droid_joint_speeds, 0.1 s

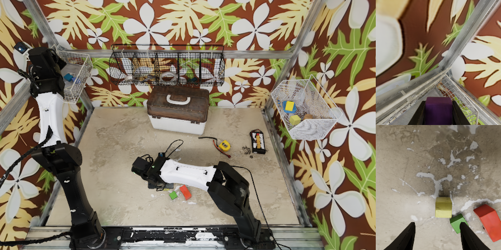R joints 64 115 88 -55 14 62, 209 53 81, 25 3 -97, 3 -100 -2, 58. L joints 16 132 155 -28 -17 -29, 596 528 455, 83 55 -10, 53 -72 45, 29. Camera -108 -60 898, 62 0 -78, 0 -100 0

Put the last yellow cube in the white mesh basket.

[0.00, 0.00, 0.01, -0.01, 0.00, 0.00, 0.40, -0.01, 0.02, 0.07, -0.04, -0.02, 0.00, 1.00]
